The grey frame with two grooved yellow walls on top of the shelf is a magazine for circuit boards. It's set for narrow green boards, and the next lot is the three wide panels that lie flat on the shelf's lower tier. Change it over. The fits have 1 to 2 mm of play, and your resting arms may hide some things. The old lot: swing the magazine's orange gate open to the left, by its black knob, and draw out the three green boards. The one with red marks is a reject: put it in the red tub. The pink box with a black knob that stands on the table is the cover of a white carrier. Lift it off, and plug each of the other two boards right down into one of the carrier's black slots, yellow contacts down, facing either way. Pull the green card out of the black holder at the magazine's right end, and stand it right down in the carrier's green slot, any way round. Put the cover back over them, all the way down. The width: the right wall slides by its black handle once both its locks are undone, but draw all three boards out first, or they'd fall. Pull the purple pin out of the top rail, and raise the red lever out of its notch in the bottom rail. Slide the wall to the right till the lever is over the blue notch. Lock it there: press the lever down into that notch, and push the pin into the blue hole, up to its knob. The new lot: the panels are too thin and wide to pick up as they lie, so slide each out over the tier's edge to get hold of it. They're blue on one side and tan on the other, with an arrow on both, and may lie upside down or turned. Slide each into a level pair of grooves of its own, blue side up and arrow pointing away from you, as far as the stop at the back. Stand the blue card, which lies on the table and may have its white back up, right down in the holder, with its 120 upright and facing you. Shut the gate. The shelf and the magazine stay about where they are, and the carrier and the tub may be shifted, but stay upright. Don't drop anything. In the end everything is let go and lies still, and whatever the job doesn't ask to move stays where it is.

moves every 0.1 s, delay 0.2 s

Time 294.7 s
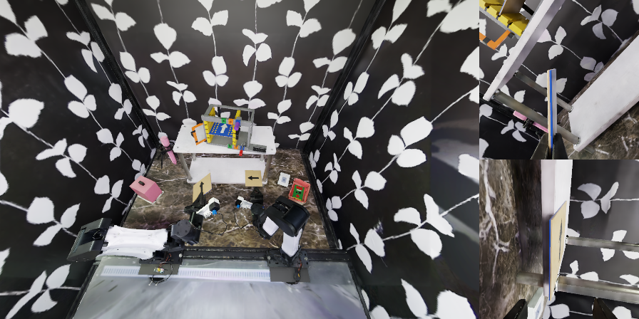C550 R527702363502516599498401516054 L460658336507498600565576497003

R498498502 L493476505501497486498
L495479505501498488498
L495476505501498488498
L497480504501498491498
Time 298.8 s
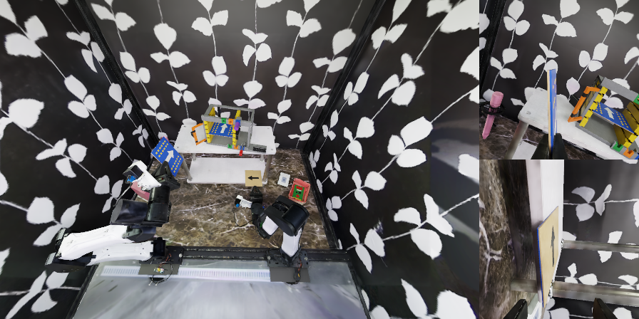C550 R525700364500514599501401514054 L436604337488488599589454505003

L487483498502501478498
L488484498503501478498
L490485498503501479498
L493486499503502479498
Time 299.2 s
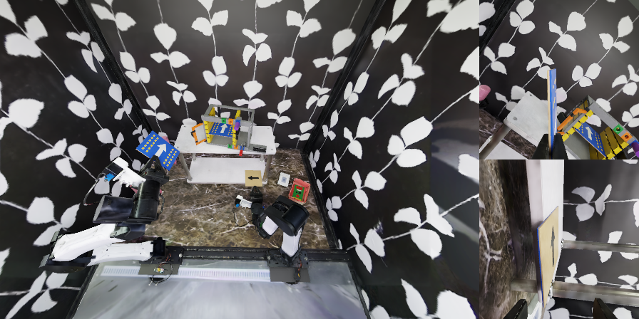C550 R525700364500514599501401514054 L431596336487488598573432501003

L495486499503502479498
L499487501503503479498
L503489502503503480498
L509490503502503480498
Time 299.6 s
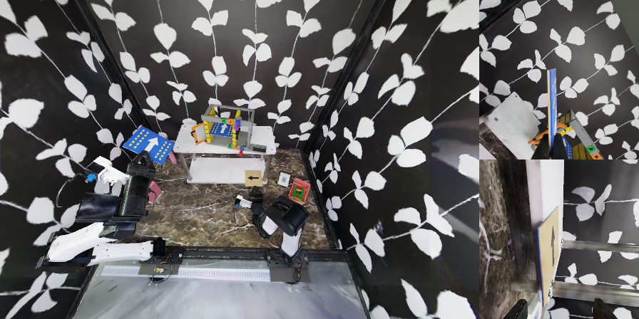C550 R525700364500514599501401514054 L426589335486487598552415496003

L513491504503504480498
L519493507502504480498
L522495508502505480498
L529499511501505480498
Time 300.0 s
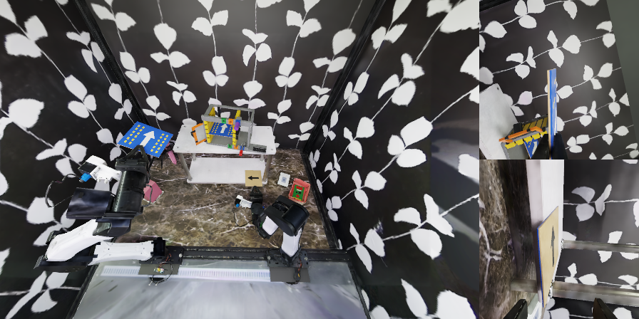C550 R525700364500514599501401514054 L426583335485487598529405492003

L536503513501505481498
L544510516500504486498
L549516518499503489498
L544517517498503492498
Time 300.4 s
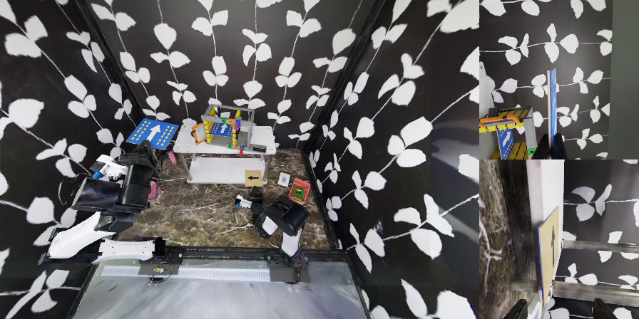C550 R525700364500514599501401514054 L433581337485489598505401489003

L540518517498502494498
L537520516498501496498
L534522515498501496498
L534524516497500498498
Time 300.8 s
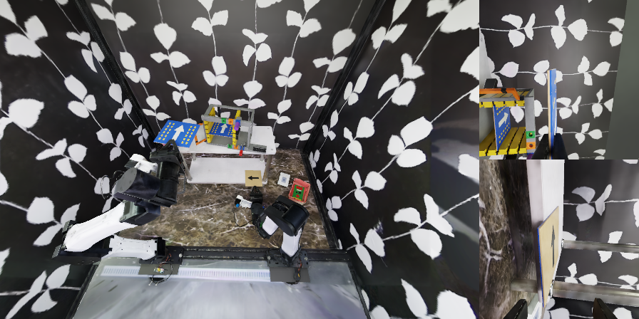C550 R525700364500514599501401514054 L449586343487492599498400492003

L533527516497499499498
L532528516496499500498
L530530515496499501498
L527528514497499502498
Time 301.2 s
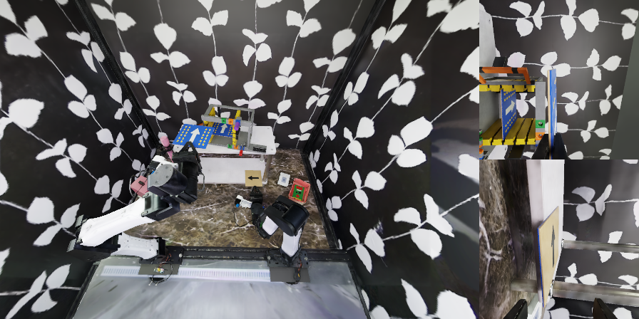C550 R525700364500514599501401514054 L460593348486495599496400494003

L522524512497499502498
L518521510497499502498
L514517508498499502498
L509512509
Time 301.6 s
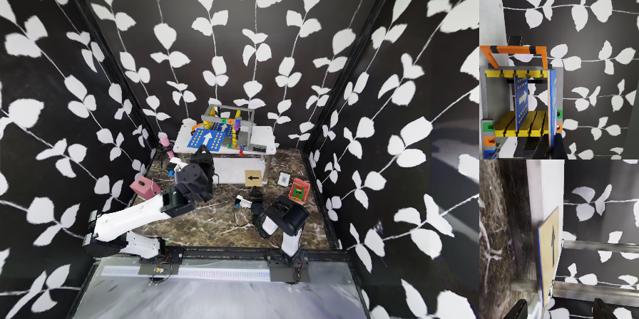C550 R525700364500514599501401514054 L469601352486498599498400497003

L505509510
L504507510499498501498
L505506509
L505506509
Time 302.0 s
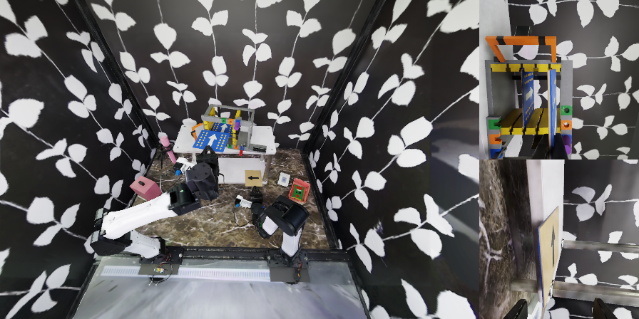C550 R525700364500514599501401514054 L472604355486499599499400499003

L504506509499498502498
L504506509499498502498
L504505506499498502498
L502505503
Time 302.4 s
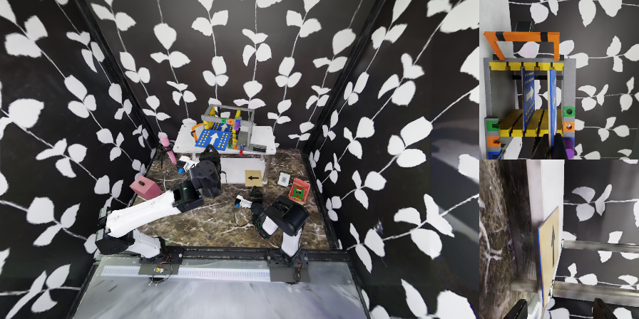C550 R525700364500514599501401514055 L474605357486499599498400499003

L500504502
L499503501
L499503501
L499503501
L499503501
L499503501
L499502500
hold
